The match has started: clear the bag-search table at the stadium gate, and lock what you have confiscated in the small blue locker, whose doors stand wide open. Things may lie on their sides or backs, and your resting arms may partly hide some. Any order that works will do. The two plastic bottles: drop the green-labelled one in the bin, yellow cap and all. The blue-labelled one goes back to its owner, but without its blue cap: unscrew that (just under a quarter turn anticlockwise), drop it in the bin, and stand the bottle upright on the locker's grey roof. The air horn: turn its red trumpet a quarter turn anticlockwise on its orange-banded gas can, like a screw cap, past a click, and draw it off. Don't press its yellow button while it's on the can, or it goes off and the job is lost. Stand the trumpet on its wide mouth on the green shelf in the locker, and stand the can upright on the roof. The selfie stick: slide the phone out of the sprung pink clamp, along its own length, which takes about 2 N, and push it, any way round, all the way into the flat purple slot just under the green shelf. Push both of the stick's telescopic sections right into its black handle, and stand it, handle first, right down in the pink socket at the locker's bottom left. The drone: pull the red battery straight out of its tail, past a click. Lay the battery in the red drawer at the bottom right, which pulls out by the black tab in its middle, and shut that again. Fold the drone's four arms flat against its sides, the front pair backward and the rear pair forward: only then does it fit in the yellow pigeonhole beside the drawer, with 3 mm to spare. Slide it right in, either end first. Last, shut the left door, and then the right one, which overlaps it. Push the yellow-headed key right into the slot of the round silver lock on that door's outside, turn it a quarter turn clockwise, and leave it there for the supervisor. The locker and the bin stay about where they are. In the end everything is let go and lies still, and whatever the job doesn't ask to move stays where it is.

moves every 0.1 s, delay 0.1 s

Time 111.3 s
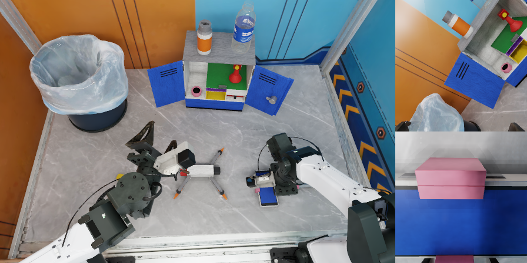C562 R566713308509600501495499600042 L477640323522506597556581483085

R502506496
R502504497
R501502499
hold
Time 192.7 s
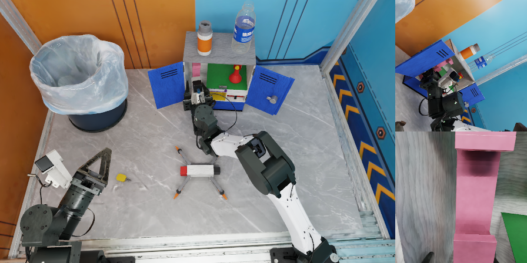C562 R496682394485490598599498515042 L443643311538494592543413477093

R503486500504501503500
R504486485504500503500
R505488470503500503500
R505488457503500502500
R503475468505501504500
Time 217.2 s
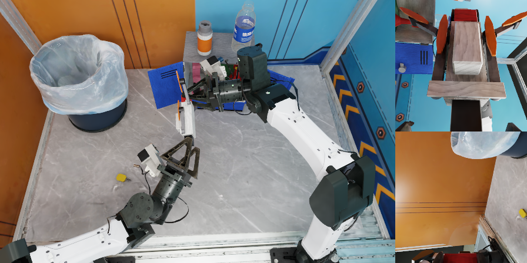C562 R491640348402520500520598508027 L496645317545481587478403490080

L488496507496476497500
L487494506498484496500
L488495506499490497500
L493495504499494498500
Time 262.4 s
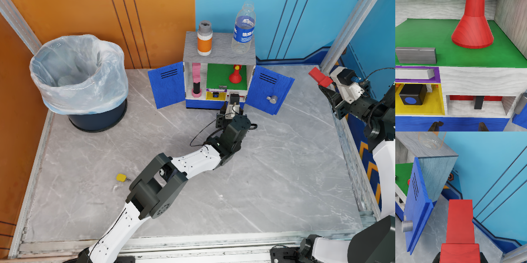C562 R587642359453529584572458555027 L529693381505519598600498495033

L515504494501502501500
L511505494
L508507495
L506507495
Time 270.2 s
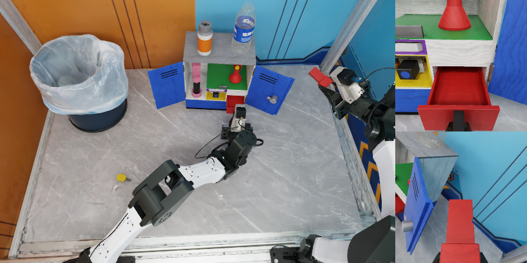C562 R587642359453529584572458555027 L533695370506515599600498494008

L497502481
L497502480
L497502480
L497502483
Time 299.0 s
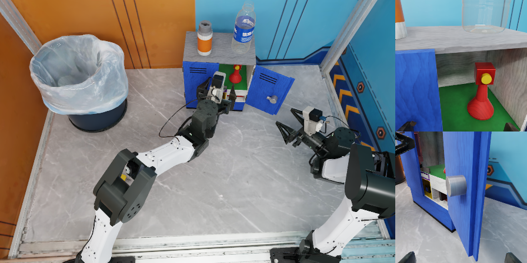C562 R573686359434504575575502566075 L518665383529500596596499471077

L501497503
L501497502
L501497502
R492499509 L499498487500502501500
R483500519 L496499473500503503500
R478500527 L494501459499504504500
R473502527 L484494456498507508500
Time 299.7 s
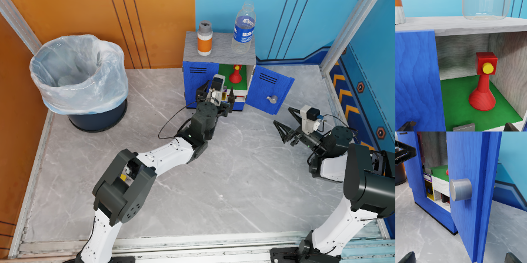C562 R570685361433503574574501568075 L517671381530505595595501470077

R474507522499504501500 L479479457498511509500
R476509504498508501500 L472475462497514512489
R477507490498511501500 L469484465495516515489
R476505480499513501500 L464500470493516518473
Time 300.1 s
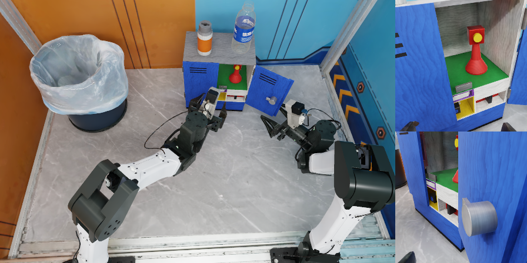C562 R560687364434504575575502566075 L511670369538514591591510461069

R474494478503514501500 L464514470490517521478
R473485485506516500500 L466521467489518523488
R473484489507518500500 L467520465488519523500
R472483496507519501500 L466518464489520522500
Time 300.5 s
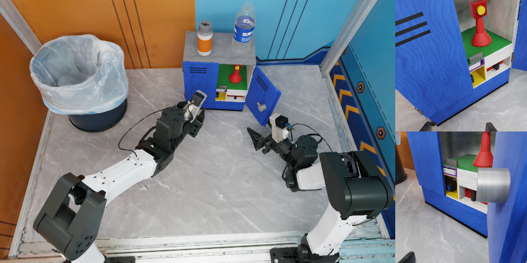C562 R548690355441509580581504559075 L498672363545531584583522448045

R472483500507520501500 L465518463488520522500
R473483507507520502500 L464521461488520522500
R474484510506521502500 L465524459487520523500
R475483517506521503500 L465525458487520523500
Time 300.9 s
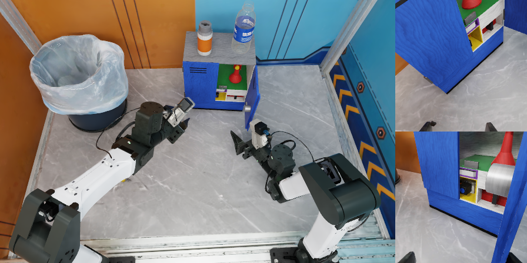C562 R535690351452509587588502548075 L486676356549549572568530433045

R474486522505521503500 L465524459487520523500
R475493527503520502500 L464520460487520522500
R478499529501521501500 L464514462488520521500
R481501533501519501500 L464509463489520520500
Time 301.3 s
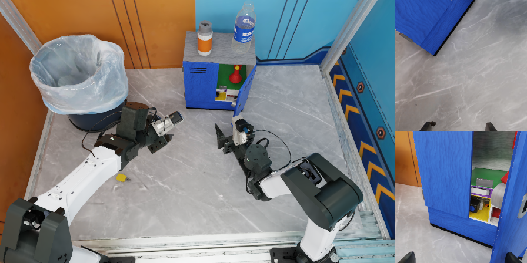C562 R522686355464504593593501536075 L474685348545570555550532419045

R482501535500517501500 L464509462489520520500
R491502526500513501500 L477505467492516514500
R494503527500510501500 L476506467492516515500
R494504531500508500500 L472508466491516516500
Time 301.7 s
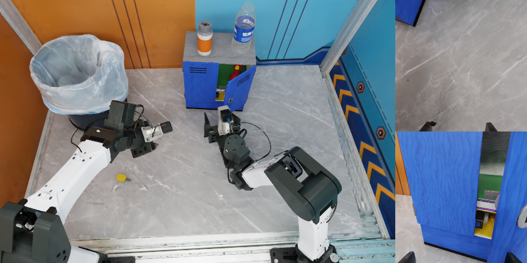C562 R515686364477503597597501523075 L463689341538583541531530410045

R495504527500506500500 L477503473493512513500
R495504526500504500500 L472506473492512515500
R496504525 L468509470490514518500
R497504522 L473508474492511514500
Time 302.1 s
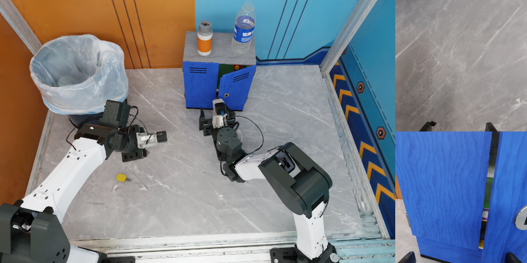C562 R511686371480503598598501520075 L457691335532589531516527405045

R499504521 L468512472490512516500
R500504519 L466515469488513519500
R501504517 L472513472489511516500
R501504516 L472513472489511516500
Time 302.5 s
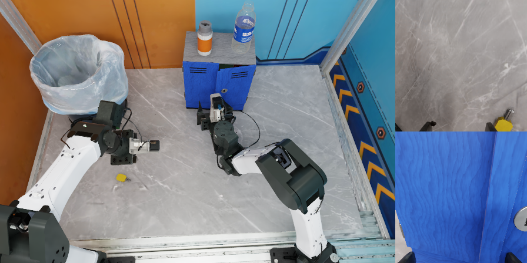C562 R510686376481503598598501519075 L448693330522595522503522403045

R502504514 L472513473489511515500
R501504514 L471513473489510516500
R501504511 L478511476490508512500
R501504509 L481510476490507511500
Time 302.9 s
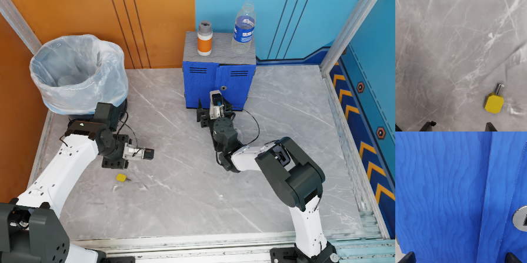C562 R510686378481504598598501519075 L441696326512598515492517402045

R501503507 L482510476490506510500
R501503507 L482510476490506510500
R501503507 L483510477490505509500
R501502507 L485510477491505509500
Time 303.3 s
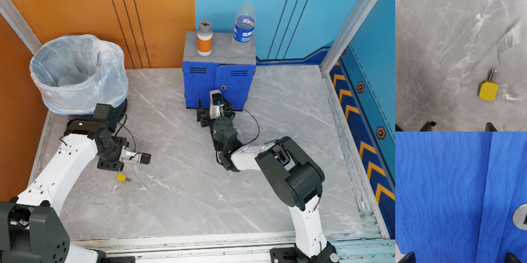C562 R510686379481504598598500519075 L437696325506599512485513402045

R501502505 L486510476490504508500
R501500503 L486511475490504508500
R500498501 L486511474490504508500
R500497501 L488511475490503506500
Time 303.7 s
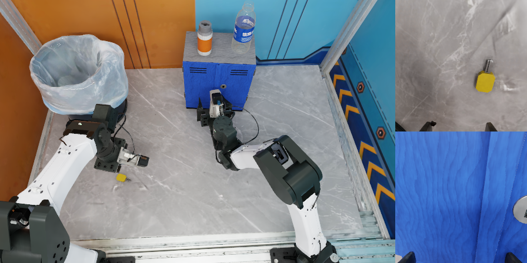C562 R510688380482504598598500518075 L435697324501599511481511402045

R500497500 L491511475490502505500
R500497500 L493510476490501504500
R500497500 L494510477491501504500
R500497500 L494510477491501504500
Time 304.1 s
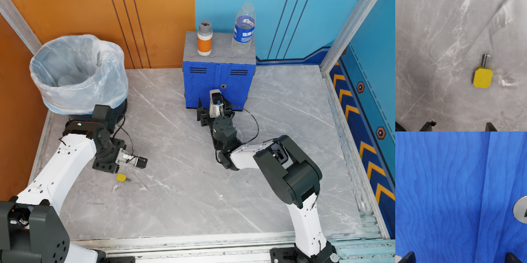C562 R510688380482504598598500518075 L433697323499599510480510403045

R500497500 L495509477491500503500
L496507481493500503500
L498503488495500502500
L499501494
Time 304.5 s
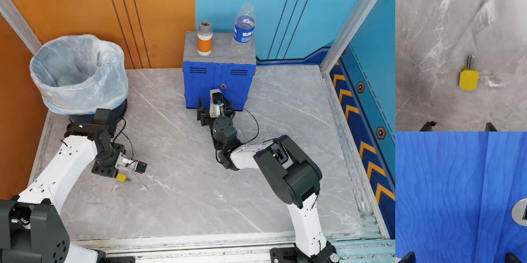C562 R510687380482503598598501518075 L432700319497600504479503402045

L500499497
L500499499
hold
hold
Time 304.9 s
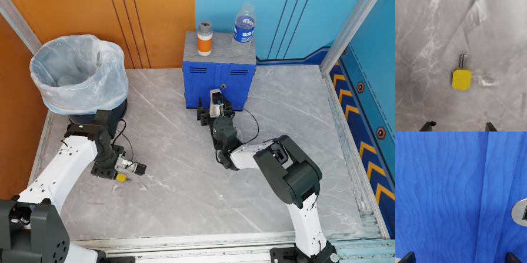C562 R510687380482503598598501518075 L432700318496600502479501402045

hold
R501499485500498500500 L501506500501502499500
R503499470500497500500 L502512500500503498500
R504499458500496500500 L503517500500504498500
R513487460502492501500 L504518503502505497500
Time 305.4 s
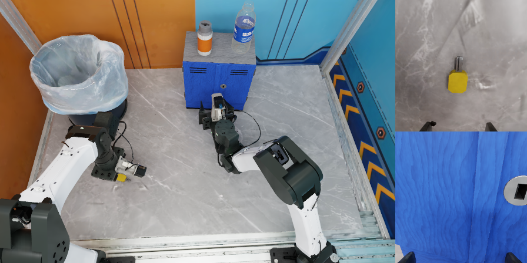C562 R513691376482506598598499518075 L432702316496600501478500402045

R520473466505488504500 L504520504502506497500
R529469470506486504500 L504521504501506496500
R523474481506489504500 L505515506502505496500
R522479483505488503500 L505512506502504496500
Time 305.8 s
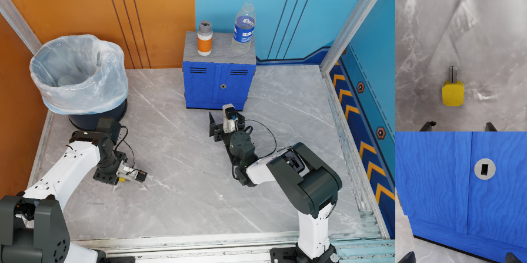C562 R522689367474507596596500526075 L432707315496600501474500403045

R521483481504485502500 L505509506502502497500
R527485476503483501500 L504510505501502497500
R521482482504487501500 L504508504501501497500
R518481482505485501500 L504509503500501497500
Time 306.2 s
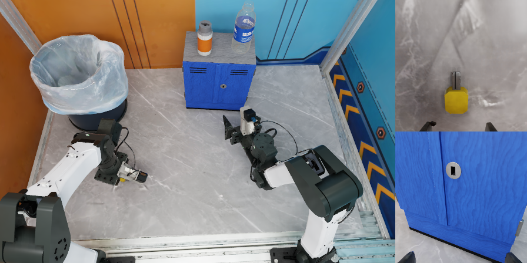C562 R533687364465506594594502535075 L432709316497600502472501404045

R518484479504483500500 L504509502
R526488475503481499500 L504511503
R520488480504486499500 L504509502
R515487478504484499500 L504509503
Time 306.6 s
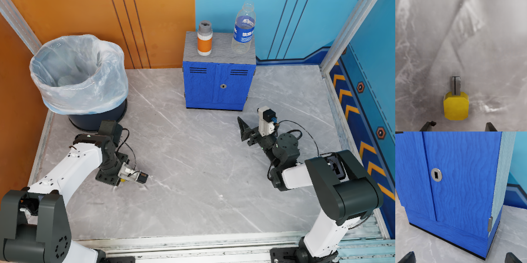C562 R545685361456503590590504544075 L432711316497600502472501404045

R514489475503481499500 L503509503
R522490474503481499500 L503510502
R519491478503485499500 L503509502
R509494478502485499500 L503508502
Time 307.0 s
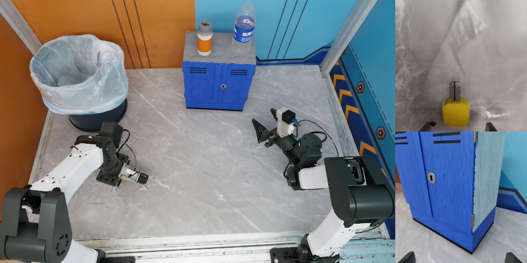C562 R555682358447501585585503553075 L432713316497600502472501404045

R503496478501485499500 L503507503
R505496479501487498500 L503507502
R508496482500489498500 L503507502
R504497484500490499500 L503507502
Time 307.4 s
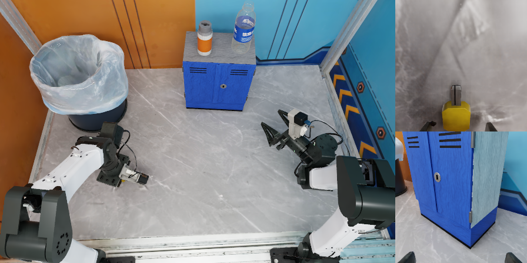C562 R560681355438499579579502562075 L432714316497600502472501404045

R501499486499491499500 L504506502
R501500488499493499500 L503506502
R502500490499494499500 L503505502
R503499491499495499500 L503506501
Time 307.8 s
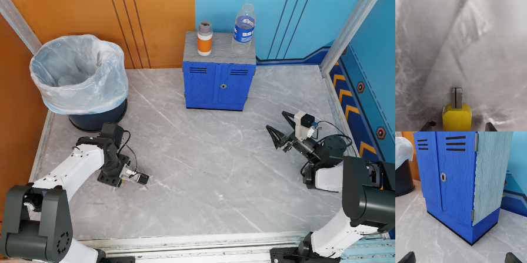C562 R563680352433499574574502567075 L432715317497600502472501404045

R504499492499495500500 L503506501
R501499493499496500500 L503505501
R499500495499497500500 L503504502
R497500496 L503504502
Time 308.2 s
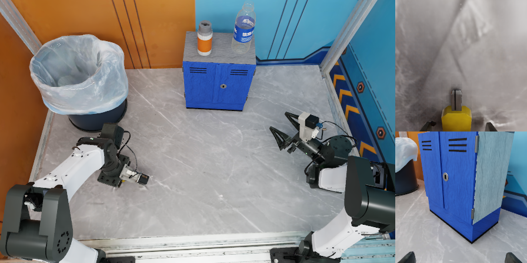C562 R565679351431499572572501569075 L432715317497600502472501404045

R497500496 L503504501
R498500497 L503503501
R498501497 L502502501
R498501497
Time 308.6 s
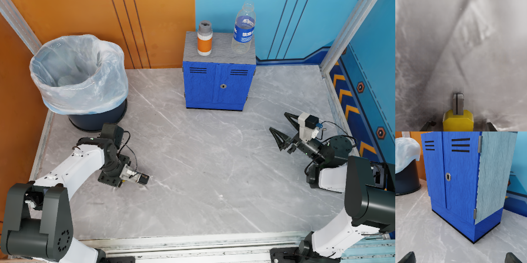C562 R564679351430499571571501570075 L433716317499600502472502404045

R499501498
R499501498
R499503498
R499503499
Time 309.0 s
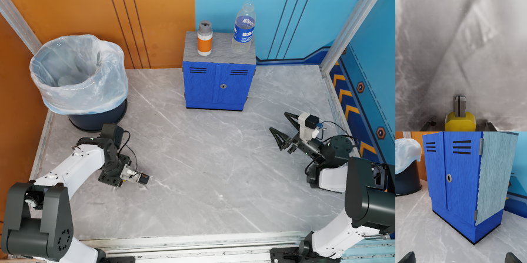C562 R564679350430498571571501570075 L433716317500600502472502404045

R499504499
R500503499
R500502499
hold
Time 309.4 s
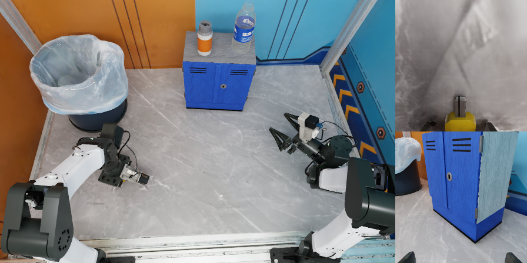C562 R564679350430499571571502570075 L433716317500600502472502404045

hold
hold
L500500499500500500460
L500500499500500500460
L500500500500500500477
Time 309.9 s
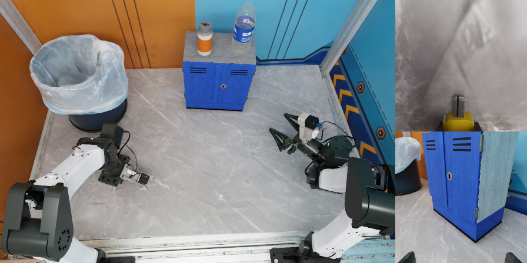C562 R564679350430499571571502570075 L433716317500600502472502404023

L500499500500500500478
L500499500500500500478
L500499500500500500478
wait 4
L504484502500497500490
L509468505500494500490
L517466513501487500490
L523470521503480500490
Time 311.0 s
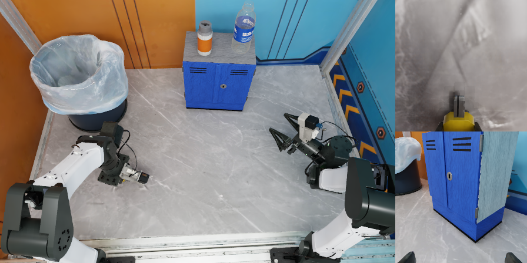C562 R564679350430499571571502570075 L433713317500600500475500403023

L527482521501476500490
L527492520499473500490
L527497521499471500490
L527496522500470500490
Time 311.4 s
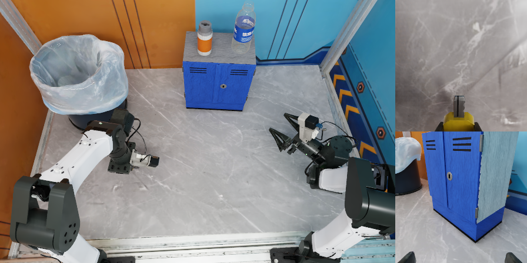C562 R564679350430499571571502570075 L441708325500600502494502400023

L528495524501470500490
L528495525501470500490
L529497525501470500490
L529497524501471500490
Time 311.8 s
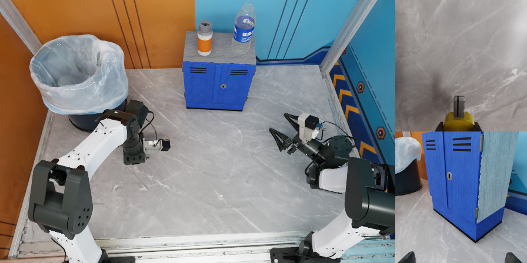C562 R564679350430499571571502570075 L449708332499600501520501402023

L529498524501471500490
L529498524501471500490
L529500523501470500490
L528501522501471500490
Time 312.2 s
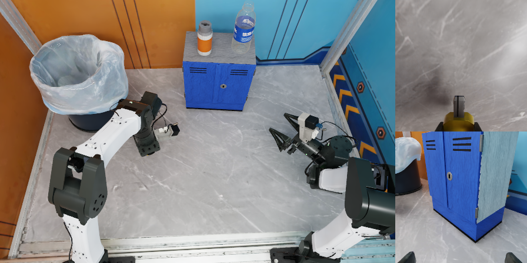C562 R564679350430499571571502570075 L458709340499600501545501411023

L520500515500478500490
L517502513500481499490
L514504511501483500490
L515505511501484500490
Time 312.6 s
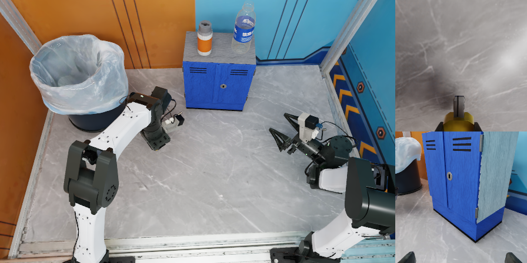C562 R564679350430499571571502570075 L463710345499600500563501422023

L513507509502489500490
L510507507502493500490
L507506506502496499490
L506506506502498499490
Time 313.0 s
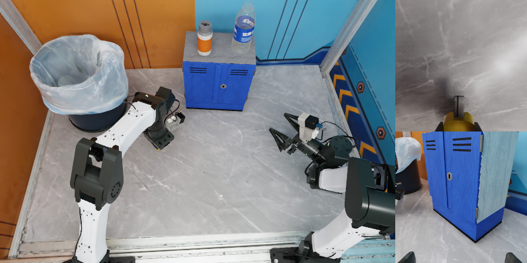C562 R564679350430499571571502570075 L465713346498600498570500429023

L506509506
L505511505
L505512504
L504510503
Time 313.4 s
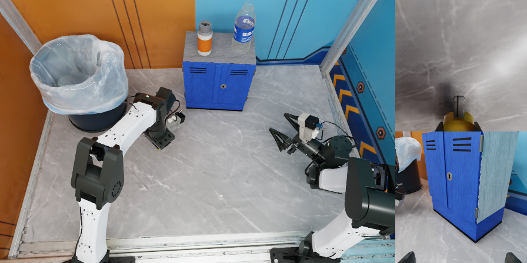C562 R564679350430499571571502570075 L465714347499600499571500430023

L504508503
L504505503
L504505502
L503505502
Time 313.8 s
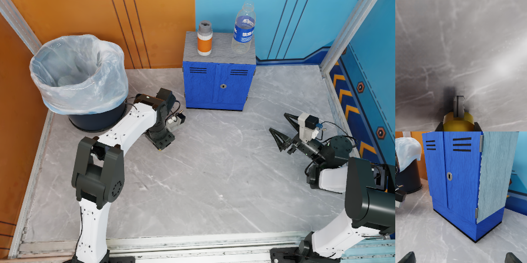C562 R564679350430499571571502570075 L466715347499600499571500430023

L503505502
L503504501
L503503501
L502501500
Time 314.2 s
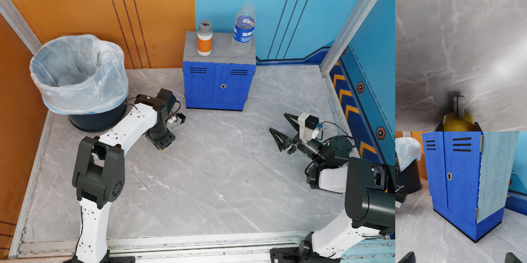C562 R564679350430499571571502570075 L466716347499600500571501430023

hold
hold
hold
L499499500500500501522
L499499500500500501522
